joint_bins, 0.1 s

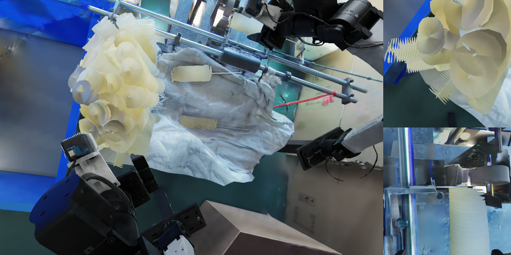R joints 21 114 104 -50 0 -30, 466 -131 176, 46 18 -87, 71 -65 25, 62. L joints 14 77 97 -84 6 11, 274 357 305, 44 0 -90, 2 -100 1, 95. Camera 303 277 754, -4 -21 -98, -40 -89 20

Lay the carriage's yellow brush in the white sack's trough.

120 142 149 114 117 123 168 128 128 128 128 128 128 255
